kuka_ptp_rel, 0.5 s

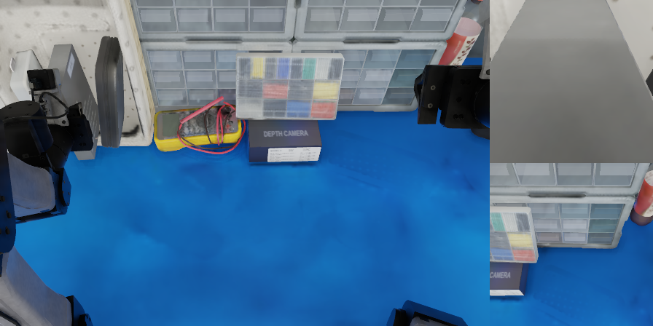R joints -20 51 65 -49 -17 -11, 273 -274 317, 84 1 -55, 0 -100 -1, 92. L joints 14 93 27 50 11 1, 413 306 123, 96 5 -28, 6 -100 1, 26. Camera -126 3 704, 58 -1 -81, -1 -100 1

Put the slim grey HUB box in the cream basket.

L: PTP_REL {A1 0.22, A2 0.83, A3 -1.14, A4 2.22, A5 0.87, A6 -0.19}
L: GRIP(39.3)
